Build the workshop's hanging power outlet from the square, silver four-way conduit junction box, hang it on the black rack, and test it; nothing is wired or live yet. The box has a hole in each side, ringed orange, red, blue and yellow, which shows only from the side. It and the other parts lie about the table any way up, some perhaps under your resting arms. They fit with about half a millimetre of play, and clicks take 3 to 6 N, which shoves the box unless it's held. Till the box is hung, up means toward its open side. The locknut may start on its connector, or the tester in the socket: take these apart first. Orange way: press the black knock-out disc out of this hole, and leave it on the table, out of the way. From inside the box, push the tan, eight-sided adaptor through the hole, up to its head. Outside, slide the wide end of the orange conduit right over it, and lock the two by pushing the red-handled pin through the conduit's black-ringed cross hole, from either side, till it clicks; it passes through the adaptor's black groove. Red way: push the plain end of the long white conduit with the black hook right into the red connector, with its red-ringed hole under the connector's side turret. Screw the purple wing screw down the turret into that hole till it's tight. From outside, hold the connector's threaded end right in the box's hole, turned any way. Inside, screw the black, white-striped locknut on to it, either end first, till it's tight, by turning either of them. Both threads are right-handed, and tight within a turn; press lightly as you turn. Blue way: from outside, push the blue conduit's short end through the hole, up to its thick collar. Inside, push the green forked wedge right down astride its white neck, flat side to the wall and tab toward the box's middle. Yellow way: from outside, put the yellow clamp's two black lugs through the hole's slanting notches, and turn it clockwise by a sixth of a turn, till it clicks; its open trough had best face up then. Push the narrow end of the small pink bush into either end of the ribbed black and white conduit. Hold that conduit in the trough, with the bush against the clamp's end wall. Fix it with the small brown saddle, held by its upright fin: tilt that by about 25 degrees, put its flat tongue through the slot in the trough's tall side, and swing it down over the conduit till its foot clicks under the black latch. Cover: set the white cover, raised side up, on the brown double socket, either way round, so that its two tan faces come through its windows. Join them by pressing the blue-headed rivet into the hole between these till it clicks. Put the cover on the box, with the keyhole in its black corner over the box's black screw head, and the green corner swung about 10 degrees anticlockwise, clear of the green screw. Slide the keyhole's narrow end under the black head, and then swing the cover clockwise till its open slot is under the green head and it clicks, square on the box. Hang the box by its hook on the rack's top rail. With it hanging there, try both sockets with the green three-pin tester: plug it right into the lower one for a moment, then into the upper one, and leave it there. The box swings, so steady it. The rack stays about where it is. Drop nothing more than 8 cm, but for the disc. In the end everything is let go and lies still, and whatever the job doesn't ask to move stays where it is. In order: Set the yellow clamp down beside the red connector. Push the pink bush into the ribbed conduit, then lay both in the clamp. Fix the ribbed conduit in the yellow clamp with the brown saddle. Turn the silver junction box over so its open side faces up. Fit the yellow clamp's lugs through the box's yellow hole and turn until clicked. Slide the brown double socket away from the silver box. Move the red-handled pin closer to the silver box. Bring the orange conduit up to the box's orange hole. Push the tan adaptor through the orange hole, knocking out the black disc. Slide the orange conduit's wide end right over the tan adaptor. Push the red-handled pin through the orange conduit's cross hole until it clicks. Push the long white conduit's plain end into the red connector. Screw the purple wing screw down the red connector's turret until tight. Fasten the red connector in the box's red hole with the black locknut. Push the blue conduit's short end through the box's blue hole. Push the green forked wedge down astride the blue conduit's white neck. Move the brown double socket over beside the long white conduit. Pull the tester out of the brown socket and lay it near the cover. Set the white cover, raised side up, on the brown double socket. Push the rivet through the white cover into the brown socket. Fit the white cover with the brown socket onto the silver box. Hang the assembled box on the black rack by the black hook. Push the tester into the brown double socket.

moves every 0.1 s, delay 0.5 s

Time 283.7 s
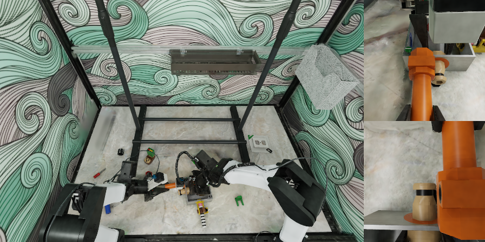C551 R512707314451587492483500599029 L489700317586548517518502402022

L499503499
L499502499
L499502500
L499502500
hold
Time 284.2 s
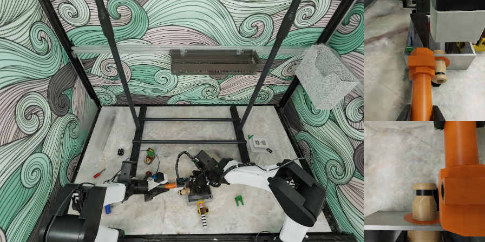C551 R512707314451587491483500599029 L489700317586548516518501402022

hold
R500500501500500500514
R500500501500500500505
hold
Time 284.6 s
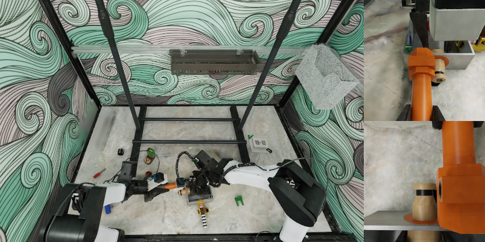C551 R512707314451587491483500599029 L489701317586548516518500402022

R498499502
R497498502
R497498502
R497498502
R497498502
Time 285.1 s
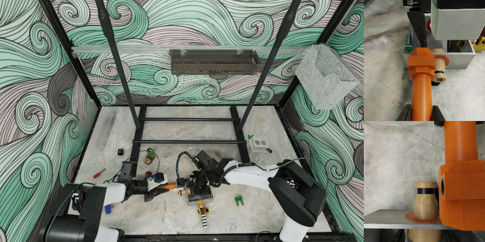C551 R513708314452587491483501599036 L489701317586548516518500402022

R497498502
R497498502500500503500
R497498502500500505500
R498498502500500507500
R499499499499499508500
R499499498498499509500
R497496498498499509500
R496494497499499510500
R496494497499499510500
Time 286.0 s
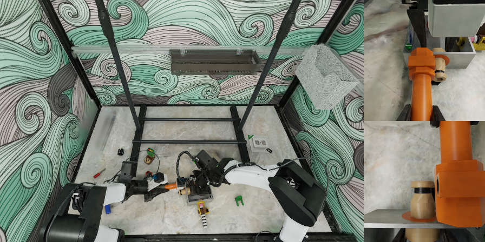C551 R513707315451587492483500599034 L489701317586549516518500402021

R496494497499498510500
R496494498499498510500
R496495497499498508500
R496495497499499506500
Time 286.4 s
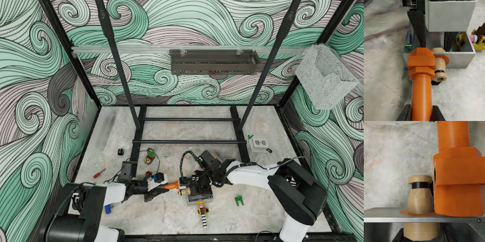C551 R514709315446584491484501599034 L489701317586549516518500402021

R496495497499499505500
R497495497499499504500
R497495497499499504466
R498496497499499503466
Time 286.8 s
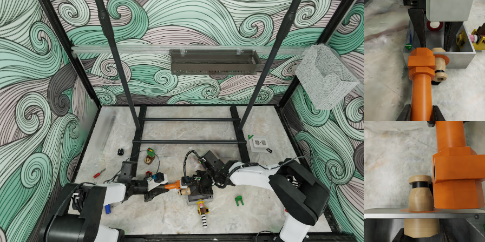C551 R514708315441580490484500599034 L489701317586549516518500402021

R498497498499499502472
R498497498499499501472
R498497499499499501472
R498497499
